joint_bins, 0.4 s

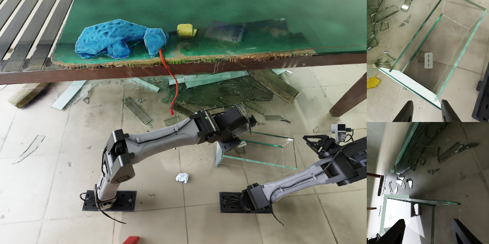R joints -71 131 99 -89 -53 -63, 241 -563 148, 67 54 -51, -7 -63 -77, 64. L joints -67 118 111 -49 1 -1, 206 -210 234, 21 -51 -84, -92 -39 0, 37. Camera -90 -29 898, 49 1 -87, 1 -100 0

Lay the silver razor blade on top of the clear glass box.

128 128 128 128 128 128 174 128 128 128 128 128 128 105
